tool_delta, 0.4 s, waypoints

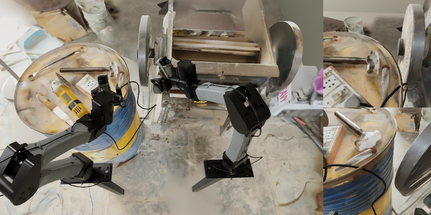R -8 731 569, -76 39 52, 58 4 81, 73. L -219 692 477, -10 26 96, 99 1 10, 72. Camera 880, 1 88 48, 100 -2 0

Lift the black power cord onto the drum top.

R535469420505496495501 L542494436501491500501
